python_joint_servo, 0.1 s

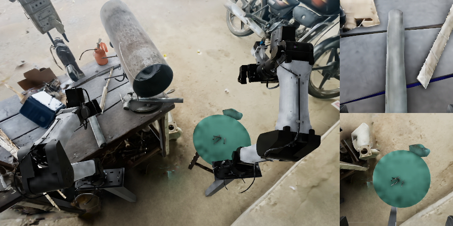R joints -13 77 97 -84 -7 -11, 274 -354 301, 45 2 -89, -1 -100 -3, 95. L joints 8 69 37 -20 -11 -14, 306 384 104, 58 27 -77, 43 -90 0, 94. Camera -194 -8 848, 52 -2 -85, -7 -100 -2
right.servo_j([-0.234, 1.344, 1.688, -1.468, -0.122, -0.192])
right.gripper.move(0.095)
left.servo_j([0.138, 1.201, 0.650, -0.353, -0.189, -0.242])
left.gripper.move(0.094)

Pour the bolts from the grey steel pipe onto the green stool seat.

left.servo_j([0.140, 1.214, 0.649, -0.362, -0.177, -0.237])
left.gripper.move(0.095)
